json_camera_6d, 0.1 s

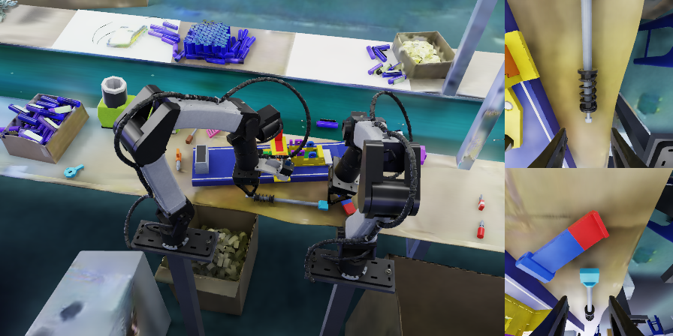R 205 68 1164, -25 62 74, -14 74 -66, 44. L -2 47 1183, 11 69 72, -15 73 -67, 48. Camera 970, 0 -67 -74
{"right": {"position": [0.205, 0.068, 1.164], "rotation": [0.957, 0.273, 0.100, -0.141, 0.736, -0.662], "gripper": 0.044}, "left": {"position": [-0.002, 0.047, 1.183], "rotation": [0.982, 0.036, -0.186, -0.154, 0.727, -0.670], "gripper": 0.048}}

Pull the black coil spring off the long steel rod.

{"right": {"position": [0.203, 0.072, 1.167], "rotation": [0.957, 0.272, 0.102, -0.139, 0.736, -0.663], "gripper": 0.045}, "left": {"position": [0.001, 0.051, 1.186], "rotation": [0.984, 0.038, -0.174, -0.147, 0.727, -0.671], "gripper": 0.048}}
